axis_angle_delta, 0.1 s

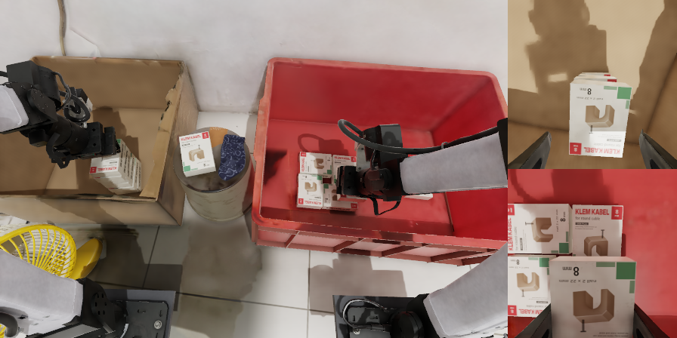R 311 -234 94, 34 0 -94, -5 -100 -2, 65. L 342 373 178, 25 4 -97, 19 -98 1, 83. Camera 46 6 730, 43 1 -90, 3 -100 0

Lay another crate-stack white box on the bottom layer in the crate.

right position: -0.5 -0.2 -0.6; rotation: -0.74 0.34 -0.58 1.3; gripper: 5.4
left position: 0.0 0.0 0.0; gripper: 8.4
